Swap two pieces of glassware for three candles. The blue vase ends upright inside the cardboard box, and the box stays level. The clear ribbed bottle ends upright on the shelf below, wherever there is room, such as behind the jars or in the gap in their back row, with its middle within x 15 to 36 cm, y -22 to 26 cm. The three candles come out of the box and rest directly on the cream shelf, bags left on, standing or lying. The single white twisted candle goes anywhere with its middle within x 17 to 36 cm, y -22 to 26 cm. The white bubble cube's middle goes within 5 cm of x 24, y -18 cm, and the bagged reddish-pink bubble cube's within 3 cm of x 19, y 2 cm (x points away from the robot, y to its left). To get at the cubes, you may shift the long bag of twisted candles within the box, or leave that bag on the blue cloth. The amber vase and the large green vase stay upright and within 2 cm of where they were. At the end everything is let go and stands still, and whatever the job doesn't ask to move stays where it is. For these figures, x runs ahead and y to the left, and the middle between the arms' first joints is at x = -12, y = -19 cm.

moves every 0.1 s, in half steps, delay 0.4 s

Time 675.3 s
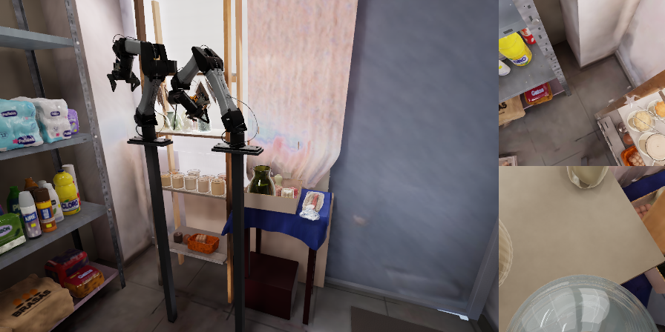C518 R437551586551575542569494428075 L335509584456579542569500572092

R624510442498496510500
R632520448494494505500
R636528461490490501500
R637532471487486501500
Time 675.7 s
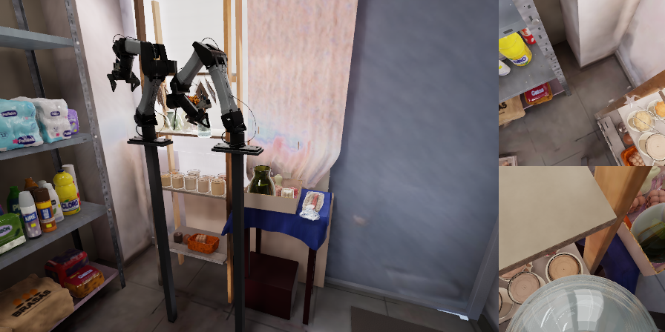C518 R444555570547577543569498428075 L335509584456579542569500572092

R633534488485484498500
R627534496483480497500
R619534504482476495500
R612532505480472494500
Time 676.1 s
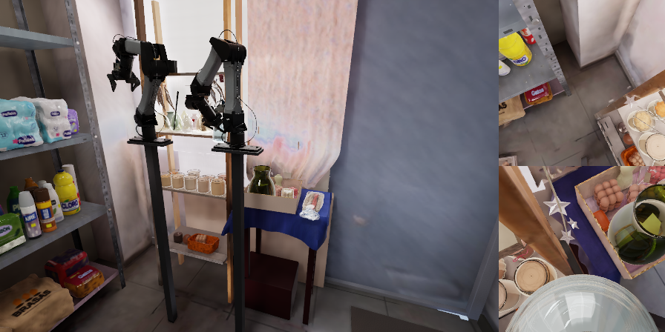C518 R467561561542581541568502427075 L335509584456579542569500572092

R607534504478470494500
R606538499476466495500
R606538494479464498500
R604542491480462499500
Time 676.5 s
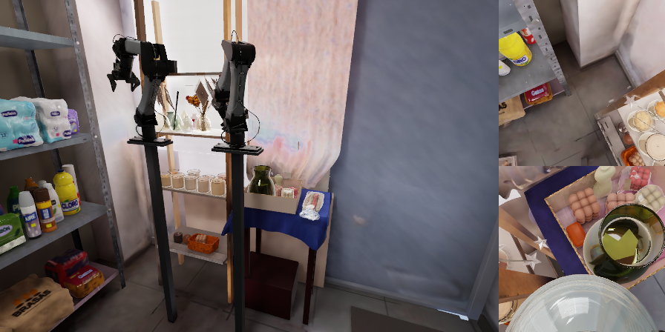C518 R489567561540583538567503426075 L335509584456579542569500572092

R608542490483458499500
R611540493487456501500
R613542493493454501500
R613540498499450501500
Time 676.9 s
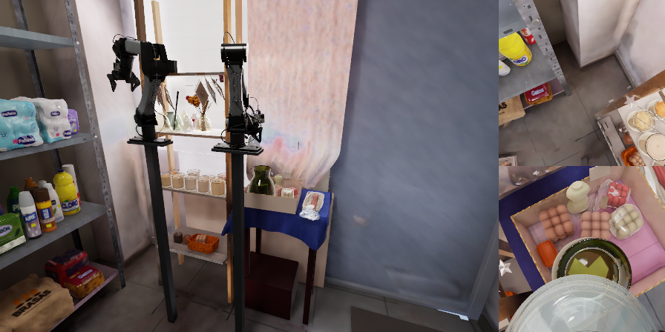C518 R510573561539585535569498428075 L335509584456579542569500572092

R609550502506448500500
R607560504513448499500
R581584499514450500500
R558598498517452501500
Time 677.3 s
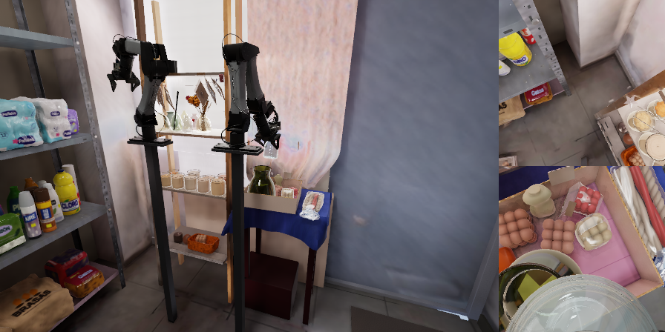C518 R531581555535588531574494433075 L335509584456579542569500572092

R528602507523458498500
R511602512526466495500
R492594518526474495500
R482588519526482498500
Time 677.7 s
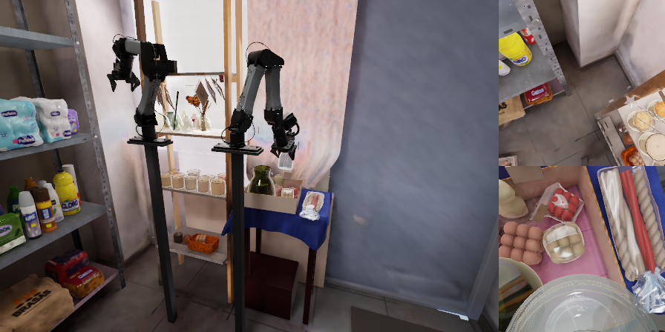C518 R549595550530588537582496443075 L335509584456579542569500572092

R487550518521486499500
R492520515515488502500
R502496517513490499500
R509492519513492496500
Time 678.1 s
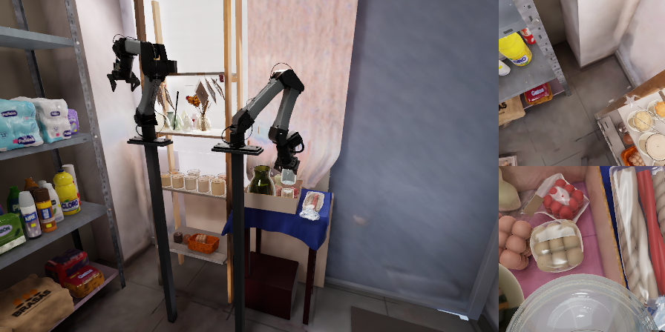C518 R552612549528584546588497452075 L335509584456579542569500572092

R507492516511492498500
R505494514510492499500
R502496514510492499500
R504496513510494499500
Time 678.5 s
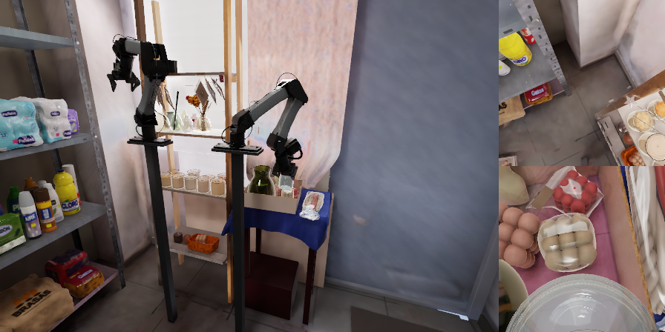C518 R549619549526582551589500455075 L335509584456579542569500572092

R504496513510494499500
R504496513508494500500
R502496511508494500500
R502496511508492500500
R501496513508492500500
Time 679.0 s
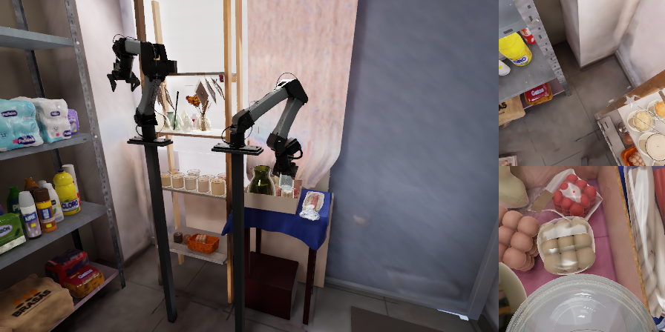C518 R550619550527581552589499455075 L335509584456579542569500572092

R504496513508494500500
R504496513508494500500
R504496513508494500500
R504518516514488500500
R504540519517482501500
R501560516517482501500
R497566514514482500500
R497566514513482499500
R500560514511482498500
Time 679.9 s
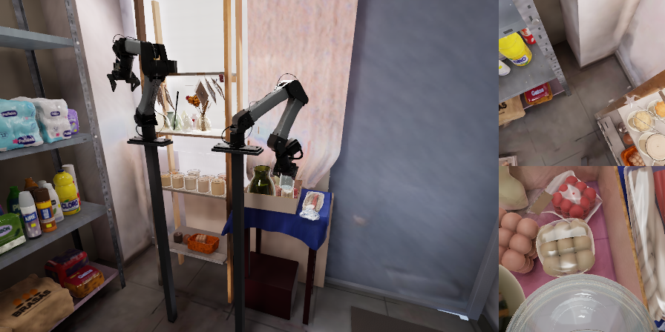C518 R550619550527581552589500455075 L335509584456579542569500572092

R500538514511486498500
R500530514511488498500
R500528514511488498500
R500530511510488499500
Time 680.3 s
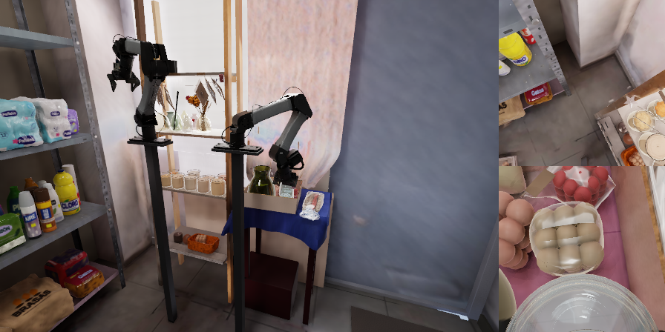C518 R550633550523580555592502460075 L335509584456579542569500572092

R495526510510490499500
R495520510510492499500
R495516510511492500500
R495514510511492500500
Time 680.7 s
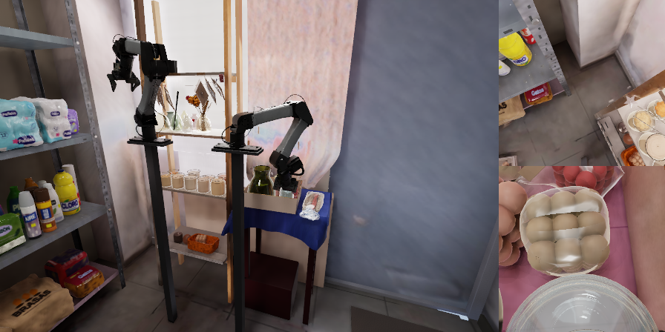C518 R550640551522580556593501463075 L335509584456579542569500572092

R497514511511492500500
R497514511511492500500
R495508510511492500500
R497500508506496500500
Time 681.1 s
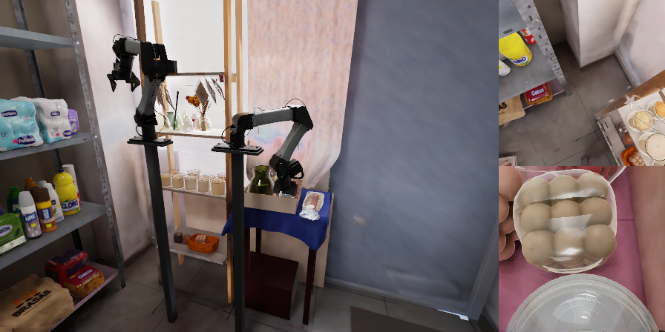C518 R550644551521580556593501464075 L335509584456579542569500572092

R498498507500500500500
R497498506500500500514
R504498504501500499513
R505498506501498499508
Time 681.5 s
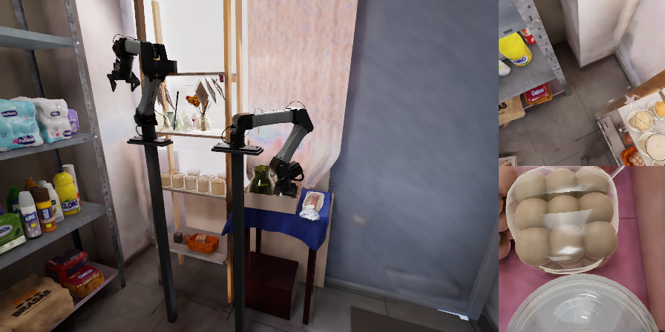C518 R550646551521579557593501464075 L335509584456579542569500572092

R507498504
R507498504
R505498506
R505498506
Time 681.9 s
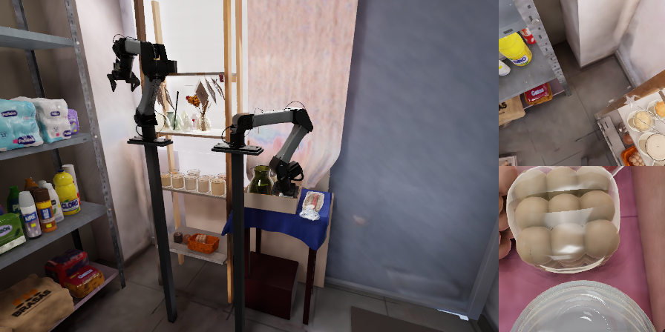C518 R550646551521580556593501463087 L335509584456579542569500572092

R504498504
R504498504
R507498504
R507498504
R507498504
R504498504
R504498504
R504498504
R507498504
R507498504
R507498504
R504498504
R508468500506498497500
R513440496509496495500
R511414498509496495500
R511400500509496495500
R507396507501494499500
R504396510497492500500
R527416532487490498495
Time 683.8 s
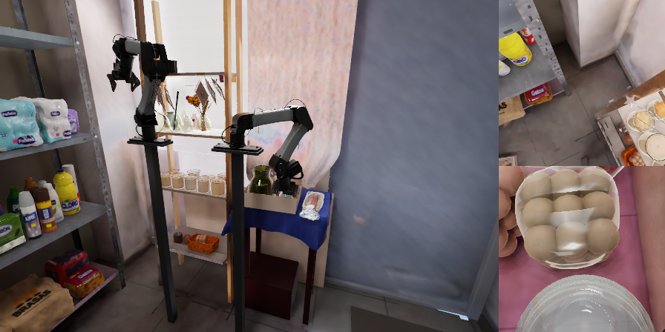C518 R549644550521580556593502463087 L335509584456579542569500572092

R546442550479490501495
R543464558472488502492
R554468561469492499495
R553466557466494499500
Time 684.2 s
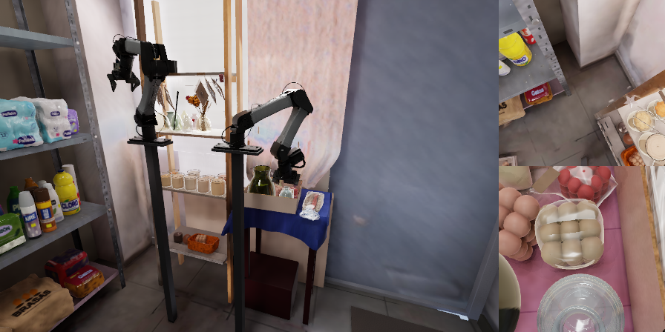C518 R550629549520581555593503462087 L335509584456579542569500572092

R552464558465494497500
R548466557465494497500
R542468554465494497500
R531476545465494500500
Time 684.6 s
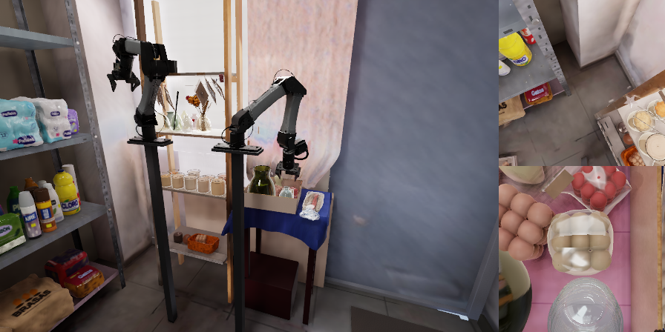C518 R551623556507592538595505470078 L335509584456579542569500572092

R521488538465494503500
R517506536463494502500
R510526531462494503500
R502556517473498500500
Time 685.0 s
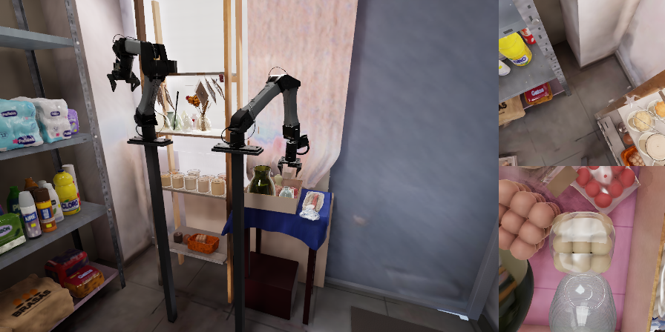C518 R553621562500598518596505474078 L335509584456579542569500572092

R504576507487500495500
R499560493494502497500
R497538491
R501514501
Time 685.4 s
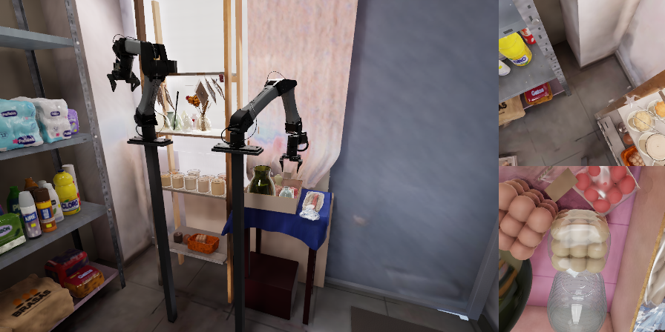C518 R556619570496600496598503478078 L335509584456579542569500572092

R501510504
R500510503
R500510503
R500510503
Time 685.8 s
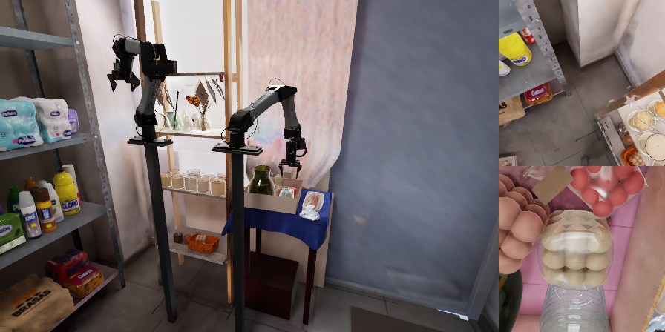C518 R556626569498600491598500478078 L335509584456579542569500572092

R501510504
R500510503
R500510503
R500510503
R500510503
R500510503
R500508503
R500506503
R501506504
R500506503
R500506503
R500506503
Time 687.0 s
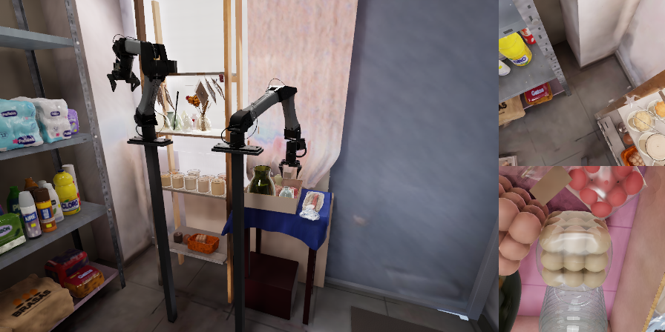C518 R556627569498600491598500478078 L335509584456579542569500572092

R500506503
R500506503
R500506503
R500506503
R500506503
R500504503
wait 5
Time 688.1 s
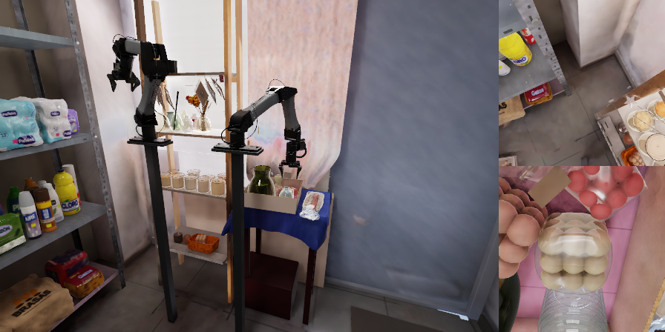C518 R556628569498600491598500478078 L335509584456579542569500572092

hold
R496528498499500501500
R492556494497500503500
R489574491
R485574490
R493544496
R499532501
R503530506501498499500
R501524504
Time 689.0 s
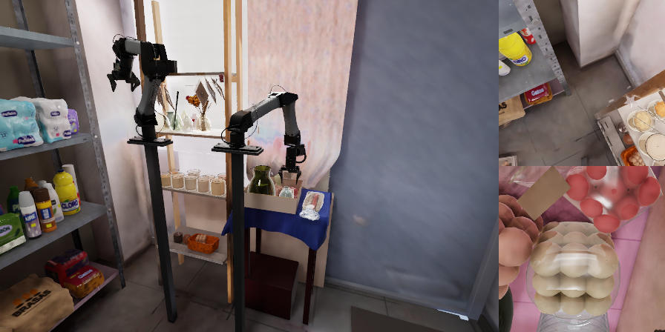C518 R555637568497599490598501478078 L335509584456579542569500572092

R493526496
R496524496
R499518499
R497516497
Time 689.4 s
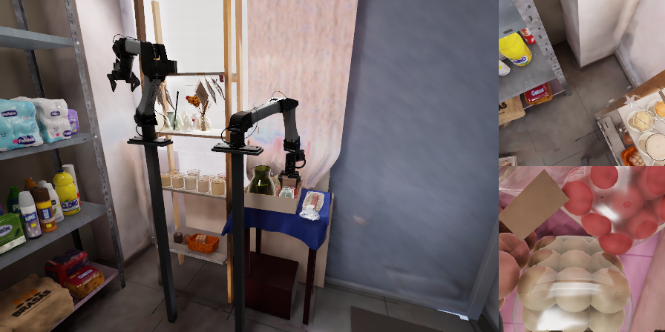C518 R555644568497600490598501478078 L335509584456579542569500572092

R499516499
R499518499
R497518497
R499510499
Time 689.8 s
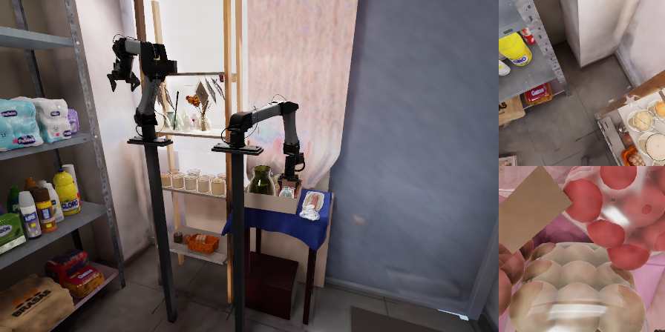C518 R555648567497599490598501478078 L335509584456579542569500572092

R501500504501500499500
R503496506501500499495
R500496503503500500495
R499496501501498501490
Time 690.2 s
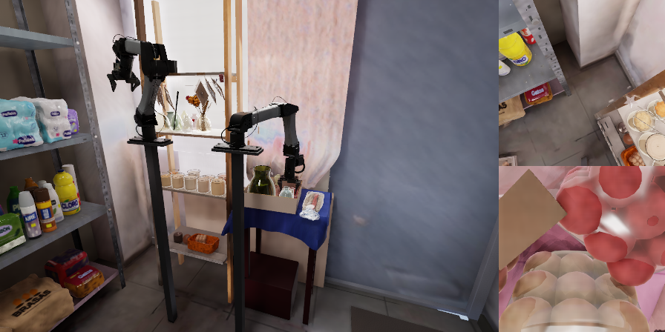C518 R555650567497599490598500478078 L335509584456579542569500572092

R499496501501500501490
R499496501500498500490
R499496501500498500490
R499496501500498500490
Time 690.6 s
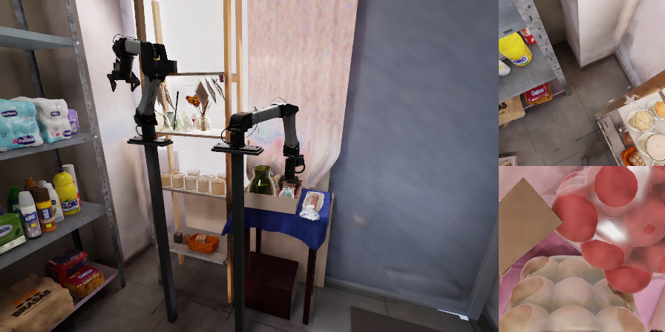C518 R555650568498600491598500478072 L335509584456579542569500572092

R500496500500498500490
R500496500500498500495
R500496500500500500495
R500496500500500500495
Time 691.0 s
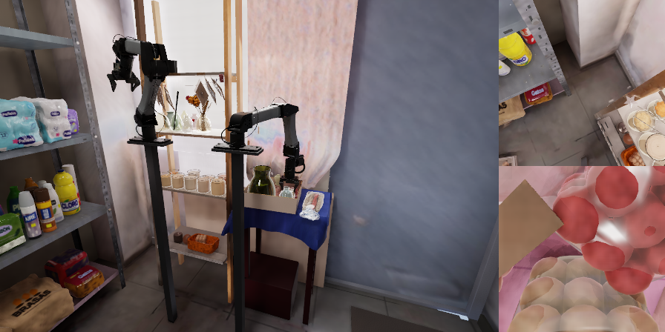C518 R555650568498600491598500478061 L335509584456579542569500572092

R499496501500500500505
R500496500
R500496500
R500496500
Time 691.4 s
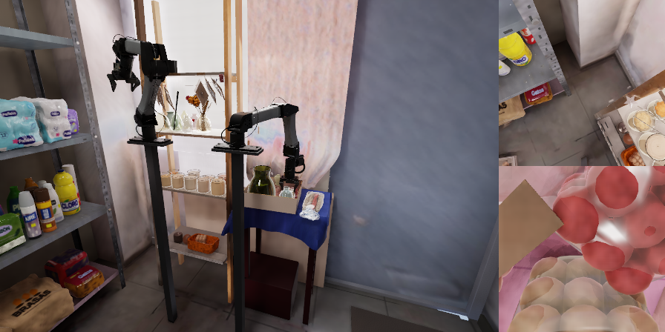C518 R555650568498600491598500478061 L335509584456579542569500572092

R500496500
R500496500
R500496500
R500496500
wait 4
R512466513503498497500
R527436526504498496500
R520412522503498497500
R519392520504498496500
R514372517506500495500
R505362512504500496500
R497352511507502493500
R492344515509502489500
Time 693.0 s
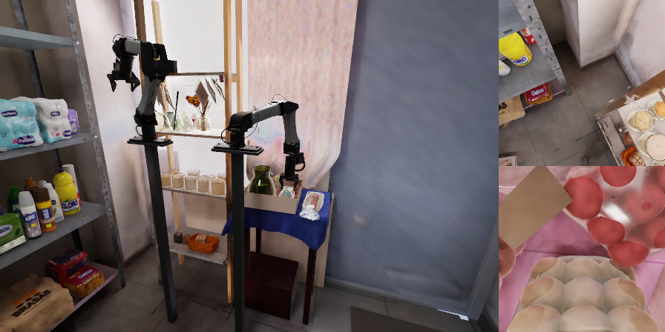C518 R555645568496599489598501478061 L335509584456579542569500572092

R481342521515504484500
R472344523519508479500
R451354518521512478500
R440364515523514478500
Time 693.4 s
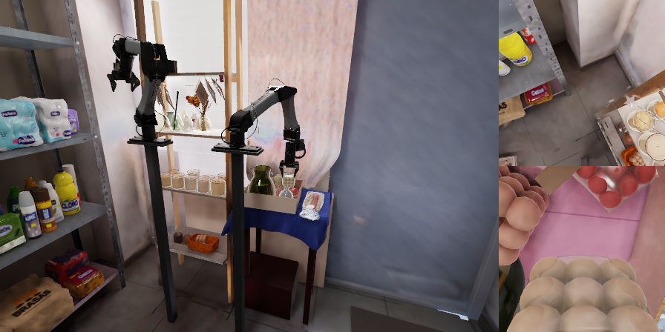C518 R554624567497599490598501478061 L335509584456579542569500572092

R415384505523514478500
R401402497523514478500
R386424486523514481500
R382436482525516482500
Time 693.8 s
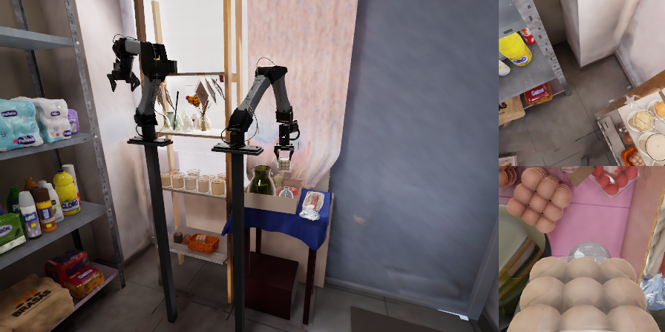C518 R546601568505600498597495477061 L335509584456579542569500572092

R382448476527518485500
R382454473530518485500
R386460469534516487500
R388464468539516489500
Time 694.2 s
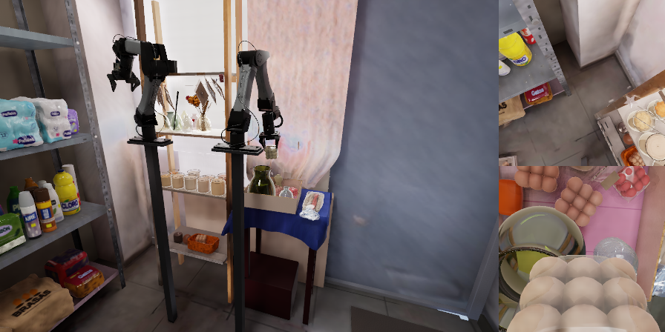C518 R526586567515598510596488476061 L335509584456579542569500572092

R398468470543516493500
R406470473544516494500
R414466484547514497500
R420462493548514499500
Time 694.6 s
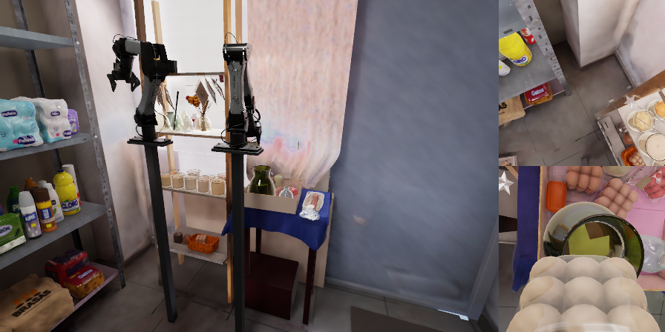C518 R502579561520595525596486477061 L335509584456579542569500572092

R417448514548514502500
R411436534552514503500
R403424552558514503500
R391412568565514505500
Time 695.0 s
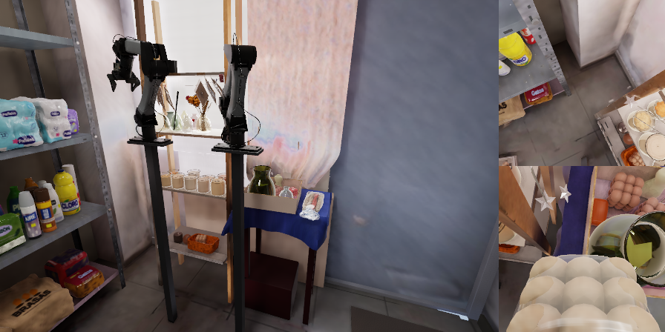C518 R481575556518587545598490482061 L335509584456579542569500572092

R399406586568516502500
R413406595567520498500
R450416607565526491500
R476426615561532487500
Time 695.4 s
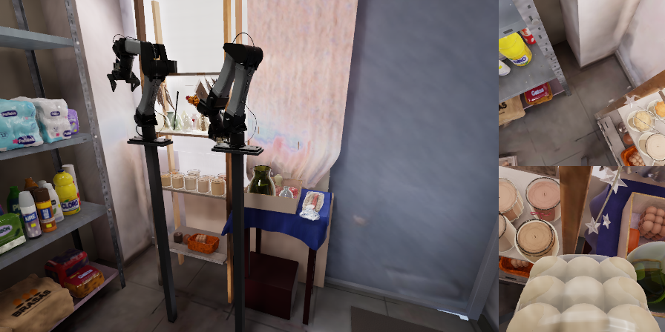C518 R464570557514577562599493486061 L335509584456579542569500572092

R513452600550530478500
R540472583542528472500
R552486564532522470500
R553496551524518467500
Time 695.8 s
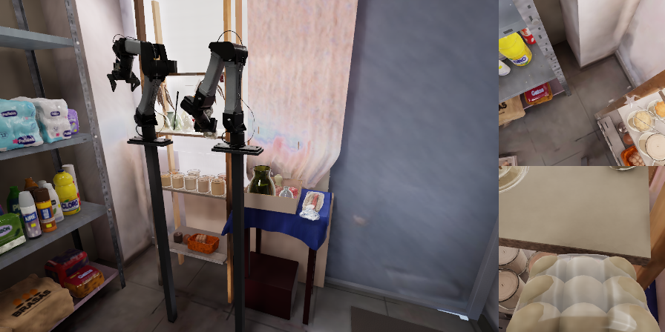C518 R447560571515556582598502481061 L335509584456579542569500572092

R554504543518514467500
R548508543514512468500
R539508554514508471500
R530506565515506475500
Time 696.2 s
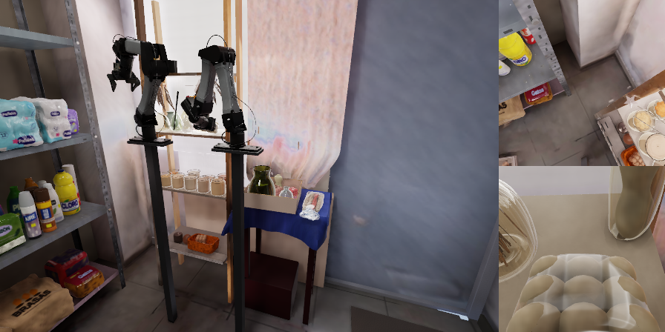C518 R447557585524535591596507472061 L335509584456579542569500572092

R528518562511504476500
R519526559505502479500
R510532540501500483500
R503532524500500489500
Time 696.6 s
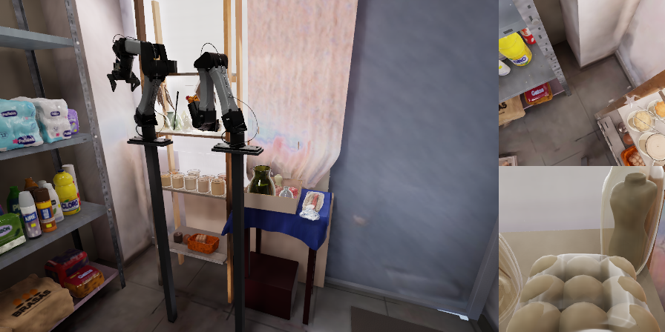C518 R452556594529520593595506469061 L335509584456579542569500572092

R498518513502500496500
R498506507503504500500
R498504504501504501518
R500504506501504501518
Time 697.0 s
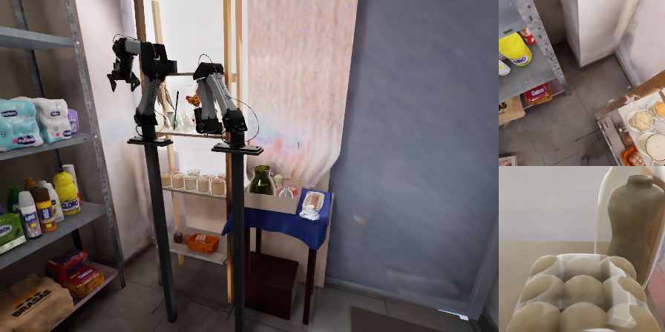C518 R455561601532514594595499468061 L335509584456579542569500572092

R503504506501504501511
R503504506
R503504506
R501504504
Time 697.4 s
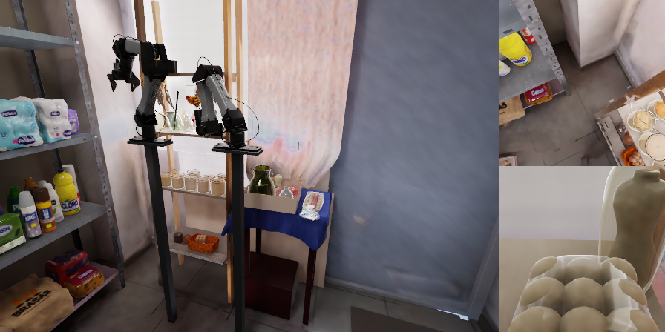C518 R455562601532513594595498468073 L335509584456579542569500572092

R501504504
R503504506
R503504506
R503504506
R501504504
R501504504
R503504506
R504504504
R503504506
R501504504
R501504504
R503504506
R503504506
R498492483497506506500
R493478460494506508500
R489458447494506514500
R488446446498506518500
R487448454499508523500
R489452461501508524500
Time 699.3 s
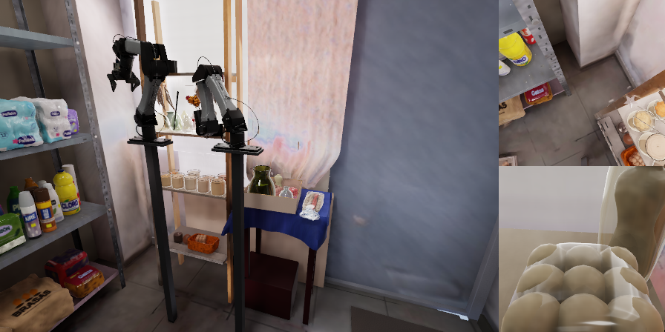C518 R455564601532515593595495468079 L335509584456579542569500572092

R466452472500502527500
R441450481502494528500
R401448488500480527500
R374446494498468521500
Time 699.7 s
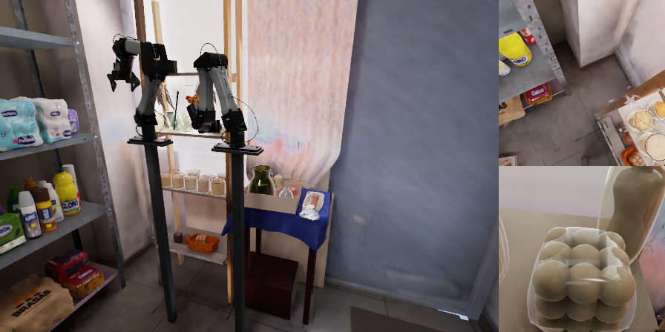C518 R452559591531527591595491470079 L335509584456579542569500572092

R357450491494460517500
R352452488491456514500
R360464491490456510500
R367474495488458505500
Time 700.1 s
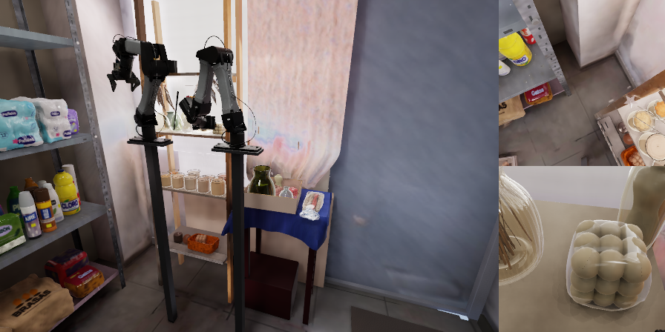C518 R442555585523534591597494478079 L335509584456579542569500572092

R410486529496472501500
R446498559503482500500
R476508550503490497500
R495508535502496493500
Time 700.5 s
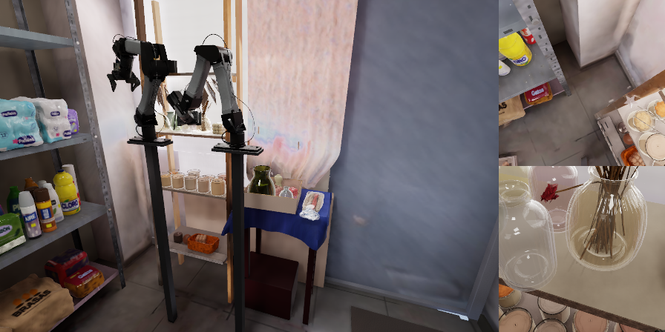C518 R421550583500540592600499500079 L335509584456579542569500572092

R491498517
R491496514
R491496514
R492496515
